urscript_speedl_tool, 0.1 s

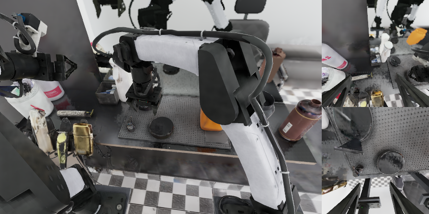R -69 430 398, -2 100 2, 96 2 -27, 60. L -304 254 422, 20 51 84, 97 -1 -23, 92. Camera 539, -3 72 69, 100 4 0

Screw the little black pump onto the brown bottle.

speedl(in_tool([-0.022, -0.057, 0.033, -0.03, -0.02, -0.05]), a=5) # right
rq_move(89) # right
speedl(in_tool([0.000, 0.000, 0.000, 0.00, 0.00, 0.00]), a=5) # left
rq_move(0) # left
